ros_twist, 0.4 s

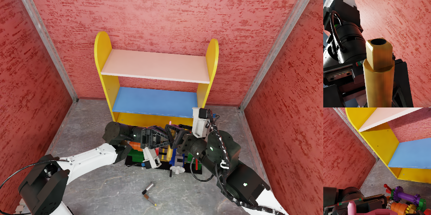R 263 -78 415, 76 63 -19, 45 -70 -55, 65. L 232 -69 388, -27 -93 25, 65 -37 -66, 18. Camera -60 -33 882, 66 0 -75, 4 -100 3

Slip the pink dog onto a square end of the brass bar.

right_twist: {linear: {x: 0.002, y: -0.002, z: 0.001}, angular: {x: 0.01, y: 0.00, z: -0.02}}
right_gripper: {position: 0.024}
left_twist: {linear: {x: -0.001, y: -0.001, z: 0.000}, angular: {x: 0.00, y: 0.00, z: 0.00}}
left_gripper: {position: 0.000}
